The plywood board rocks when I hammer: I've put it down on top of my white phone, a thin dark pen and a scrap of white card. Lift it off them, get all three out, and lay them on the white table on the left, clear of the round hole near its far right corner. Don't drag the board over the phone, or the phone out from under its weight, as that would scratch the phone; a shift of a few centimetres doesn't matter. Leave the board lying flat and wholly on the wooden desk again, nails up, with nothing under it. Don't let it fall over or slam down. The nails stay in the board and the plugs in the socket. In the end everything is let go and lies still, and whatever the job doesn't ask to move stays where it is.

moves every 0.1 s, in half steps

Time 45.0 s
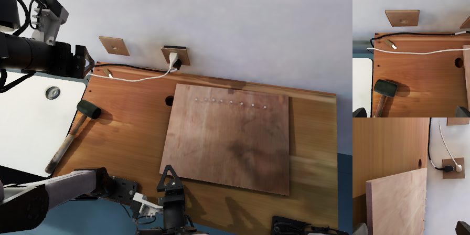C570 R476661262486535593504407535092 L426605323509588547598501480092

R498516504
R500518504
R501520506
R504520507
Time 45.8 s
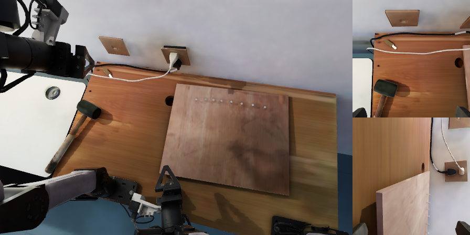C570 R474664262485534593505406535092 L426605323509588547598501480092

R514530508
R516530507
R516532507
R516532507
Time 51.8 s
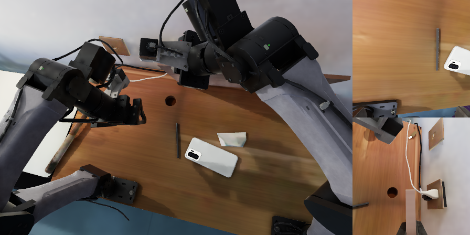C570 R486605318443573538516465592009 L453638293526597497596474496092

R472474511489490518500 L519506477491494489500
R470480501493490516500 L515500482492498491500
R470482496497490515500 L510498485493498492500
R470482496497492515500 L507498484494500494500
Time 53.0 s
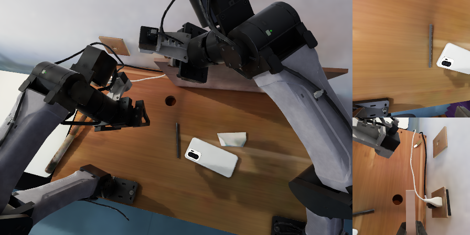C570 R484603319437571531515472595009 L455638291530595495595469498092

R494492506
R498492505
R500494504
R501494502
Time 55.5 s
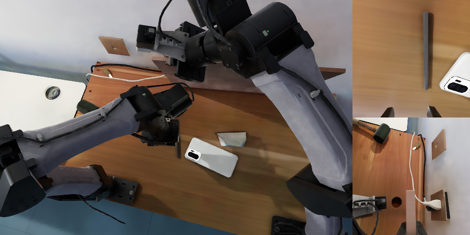C570 R483603320436570532516471594009 L475662284505599491600495497036

R503498501 L546560536519482510500
R503498501 L530542533518486504500
R503498501 L520522532516490500500
L513516527513494499500
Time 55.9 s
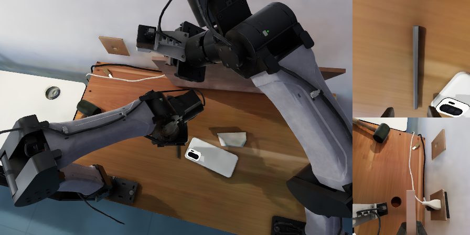C570 R483603320436570532516471594009 L480669286501600496600499504036

L507516521510498501500
L505514518508498502500
L504514516506498503500
L503516517506500503500
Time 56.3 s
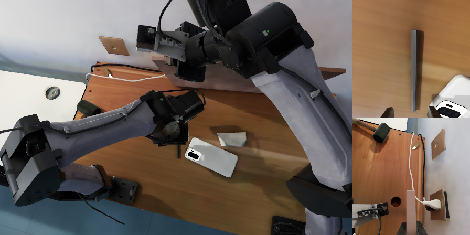C570 R483603320436570532515470594009 L480669286502600497600498504036

L503512514506500503500
L504506511
L501502506
hold
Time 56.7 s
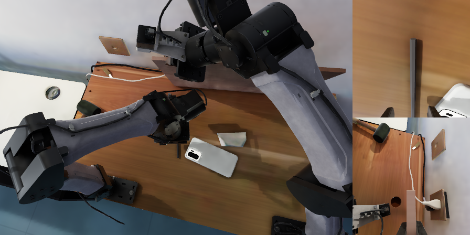C570 R483603320436570532515470594009 L481671288500600499600500504036

hold
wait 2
L501506497
L502512499
L502514499
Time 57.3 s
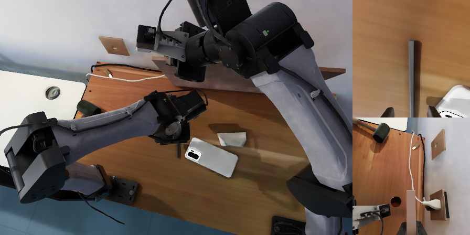C570 R483603320436570532515470594009 L481672288500600500600500504036

L502518499
L501518497
L501516497
L499518498
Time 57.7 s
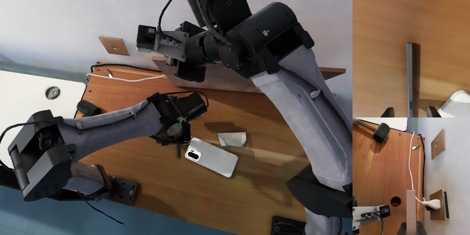C570 R483603320437570532515470594009 L481674288500600500600500504036

L499518498
L499518498
L499518498
L499518498
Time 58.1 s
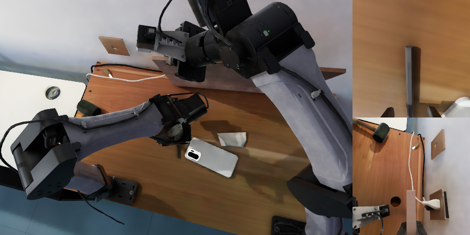C570 R483603320437570533515470594009 L481676288500600500600500504036

L499516498
L499518498
L499518498
L498516497
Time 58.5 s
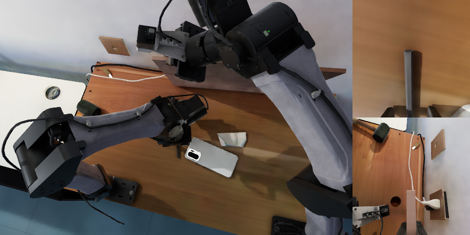C570 R483603320437570533515470594009 L481679288500600500600500504036

L498518497
L499518498
L500500500
L500500500
L500498500
L503496501
L503494501
L503494501
L503494501
L503494501
L503494501502500499464
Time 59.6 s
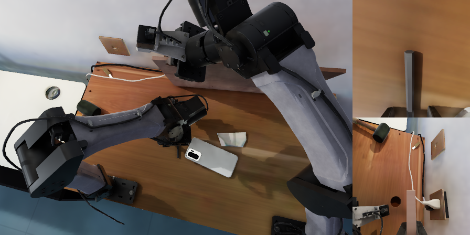C570 R483603320437570533515470594009 L481679288500600500600500504024

L503494501502500499464
L503494501502500499486
L501494502501500497494
L501494502501500497494
L501494502501500497494
L501494502
L501494502
L501494502
L501494502
L501494502
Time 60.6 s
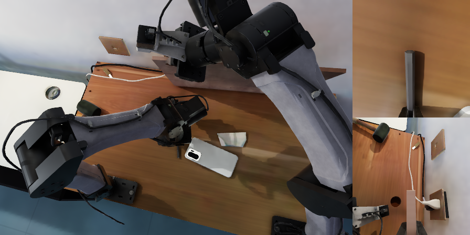C570 R483603320437570533515470594009 L482679288500600500600500504006

L503496501
hold
hold
L500494500
L500488500
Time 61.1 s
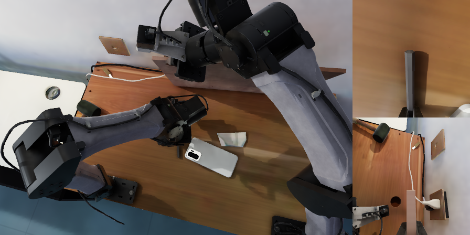C570 R483603320437570533515470594009 L482678288501600500600499504006

L492472502
L484460504
L452448513498504504494
L422444524496504505494
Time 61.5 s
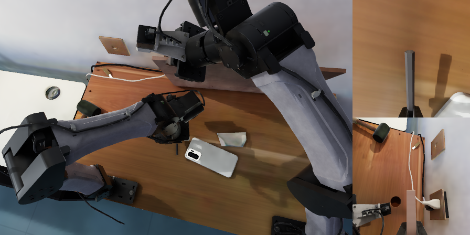C570 R483603320437570533515470594009 L480672291504600502600496504006

L375448534494508506494
L345452539494512506494
L324464533492518509494
L315476522488524511494
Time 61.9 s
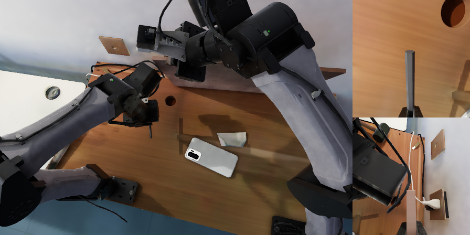C570 R483603320437570533515470594009 L457661303505600507599494508006

L315486511484528512494
L319490506483532507494
L323492499484534504494
L329488503487536501494
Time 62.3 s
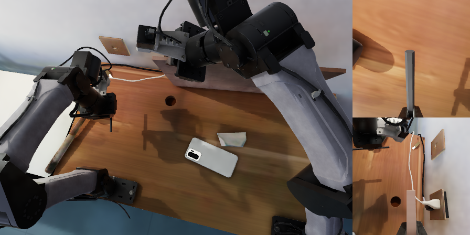C570 R483603320437570533515470594009 L424659307500600504600499507006

L334488507490538499494
L335494509491538496494
L334508500490538494494
L335514493490536494494
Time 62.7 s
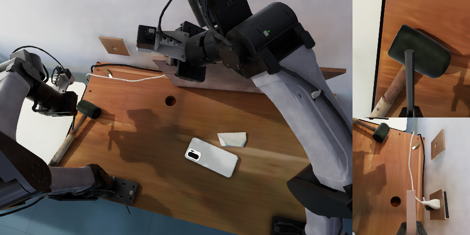C570 R483603320437570533515470594009 L394657309499600502600501501006

L341522491492536493494
L344532489493534492494
L351548488495532491494
L354560491496528493494
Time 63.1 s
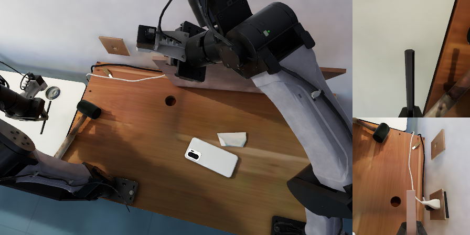C570 R483603320437570533515470594009 L367660306501600499600499492006

L364568495499526494494
L367574500501524497494
L390574500502520499494
L409572501502516499494
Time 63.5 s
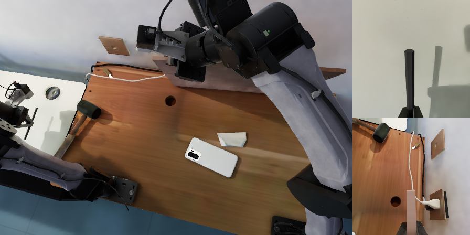C570 R483603320437570533515470594009 L347670304503600498599497485006

L444564502502514499494
L464558505502510499494
L480548502501506497494
L488544502
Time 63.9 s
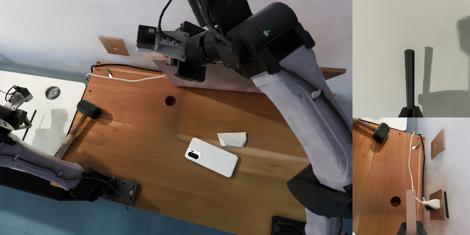C570 R483603320437570533515470594009 L342675305501600499598498480006

L492540498
L494534497
L495532496
L497532495
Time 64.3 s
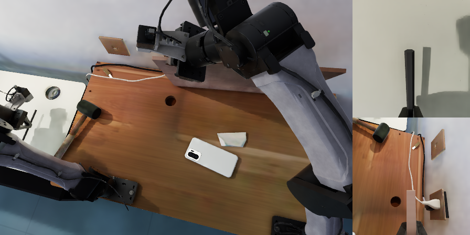C570 R483603320437570533515470594009 L341675305501600499598499480006

L498532497
L498532497
L498528497
L499516498
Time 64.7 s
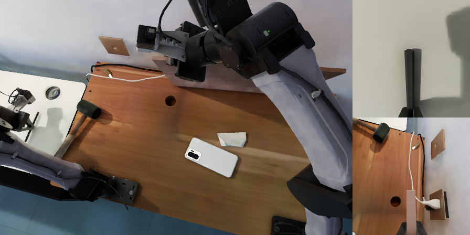C570 R483603320437570533515470594009 L341679305503600498598497480006

L500504500
hold
hold
hold
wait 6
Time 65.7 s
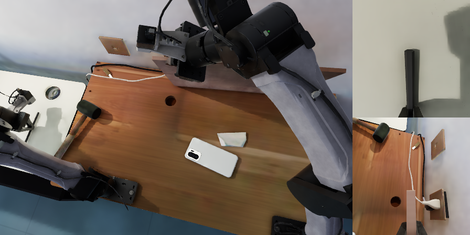C570 R483603320437570533515470594009 L341679305503600498598496480006

L503500501500500500519
L501500502500500500519
L501500502500500500514
hold
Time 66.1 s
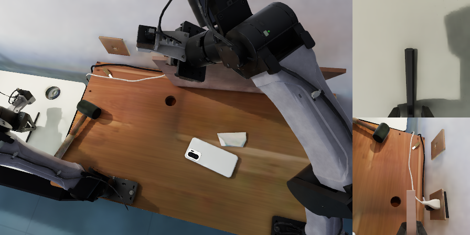C570 R483603320437570533515470594009 L341679305503600498598496480024

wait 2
L502492499
L500484500
L500466500
L503448501
L519428501500506500500
L538414499500510500500
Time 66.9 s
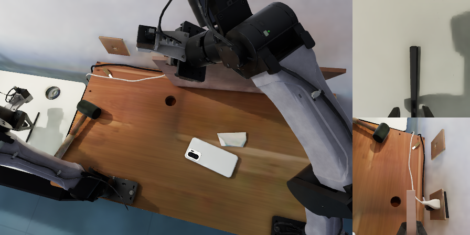C570 R483603320437570533515470594009 L341676305503600499598497480024

L583408501500524500500
L618406505500534500500
L664426506498548497500
L687444502494556494500
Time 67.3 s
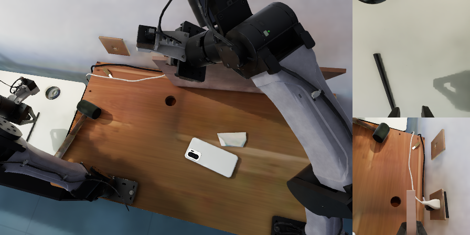C570 R483603320437570533515470594009 L357663308500600501593500463024

L696460497494558494500
L694466493495558496500
L691474488496558498500
L688482483496556498500
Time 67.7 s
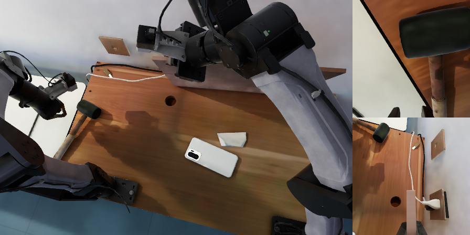C570 R483603320437570533515470594009 L388659311500600501574500433024

L685492473495552498540
L682498468495550498540
L678504457495546498540
L673506452495544498528
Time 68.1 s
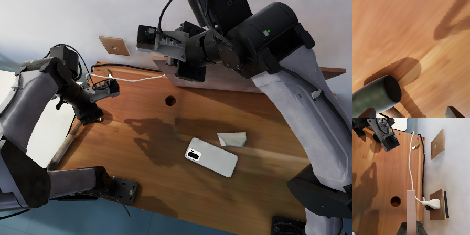C570 R483603320437570533515470594009 L415659310500600501549501413073

L669512445496542500518
L665514443496540500500
L662518440498540501500
L661518443500538500500
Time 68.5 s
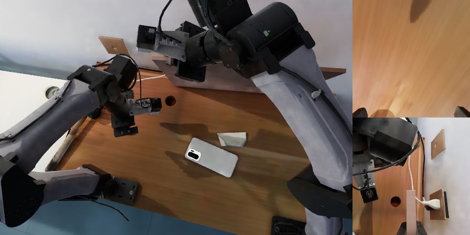C570 R483603320437570533515470594009 L448661300500600498514498401091

L659526444501538502500
L659528449503538501500
L660520453507538496500
L662512457509538492500
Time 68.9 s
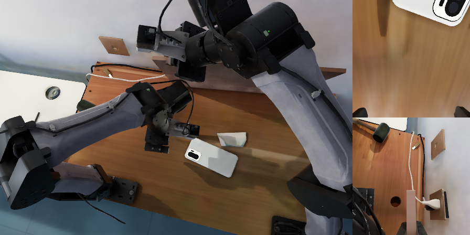C570 R483603320437570533515470594009 L473667289496600496485495401091

L653512450508536491500
L648516444507536492500
L624516448505532493500
L609516457506528494500
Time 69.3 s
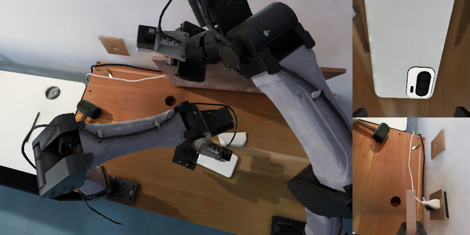C570 R483603320437570533515470594009 L494670279497600498463497407091

L575512474504516495500
L553508484504510495500
L529502495504504495500
L522498499504502495500
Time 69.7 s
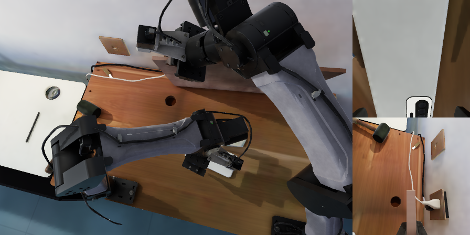C570 R483603320437570533515470594009 L501672276497600498458497409091

L519498501504502495500
L519496501
L519496501
L517498502
L514498501
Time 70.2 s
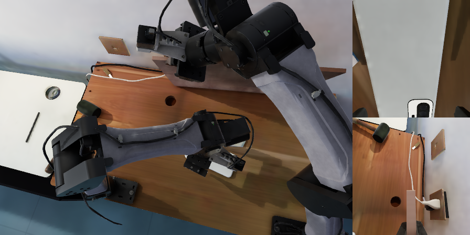C570 R483603320437570533515470594009 L502672275499600499457498410091

L508500502
L504500502
L502500503
L500500504
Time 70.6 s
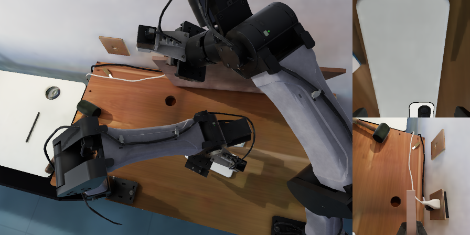C570 R483603320437570533515470594009 L503672275500600499457499410091

hold
hold
hold
hold
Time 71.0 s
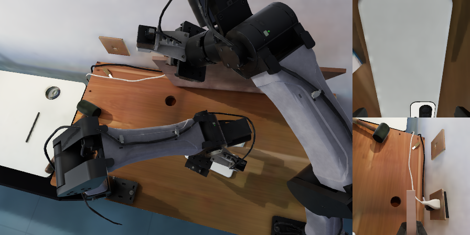C570 R483603320437570533515470594009 L503672276499600500457500410091

hold
L503506501
L503510501501498497500
L505512502
L504516500
L500520500499500498500
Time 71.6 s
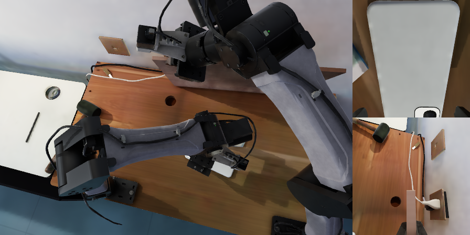C570 R483603320437570533515470594009 L505673276502600501458501409091

L497522499
L492526498
L488530495
L483530494
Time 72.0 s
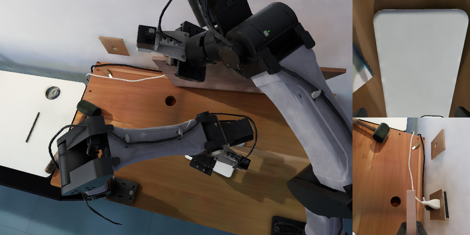C570 R483603320437570533515470594009 L507675277504600501458503409091

L481530495
L481530495
L483530494
L480532493
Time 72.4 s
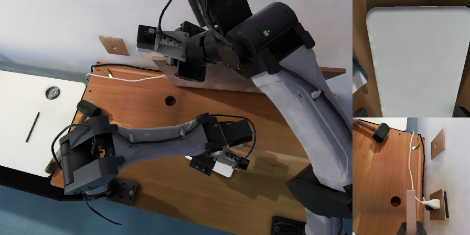C570 R483603320437570533515470594009 L506677277503600501458502409091

L480532493
L480528493
L483530494
L483532494
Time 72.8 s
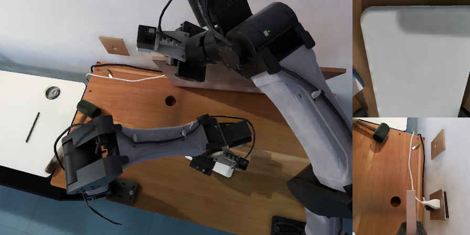C570 R483603320437570533515470594009 L507679277503600501458502409091

L480530493
L500500500500500500500
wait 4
L500498500
L500500500500500500460
L500500500500500500460
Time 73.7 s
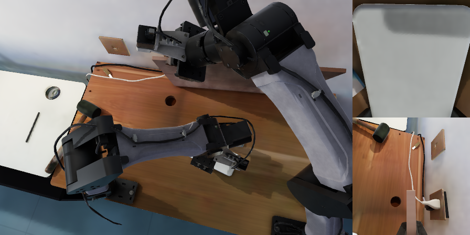C570 R483603320437570533515470594009 L507679277503600501458503410076

L500500500500500500460
L500498500500500500460
L500500500500500500460
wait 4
L500492500
L500486500
L493472504500498500490
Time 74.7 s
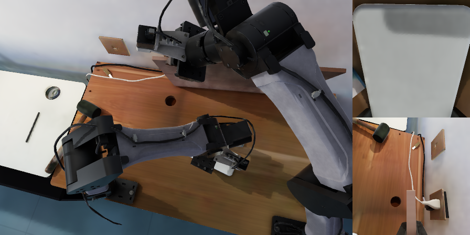C570 R483603320437570533515470594009 L507679277504600502458503410076

L486458508499496498490
L450446521498486501490
L418432533498478501490
L370426555497464499490
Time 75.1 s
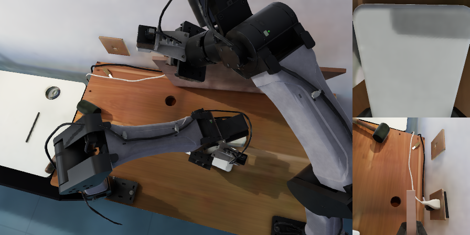C570 R483603320437570533515470594009 L503674281506600503463505407076

L331436566497454502490
L307454561492450507490
L304464551491450508490
L305468542490454506490
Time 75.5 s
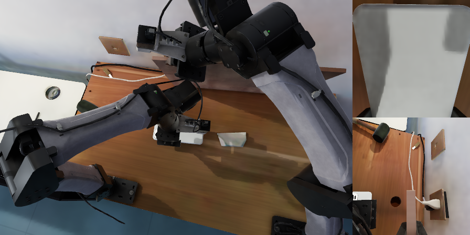C570 R483603320437570533515470594009 L476666296505600505494505400076

L305470533489458504490
L306472523488460502490
L310476514487462501490
L315480502487464501490
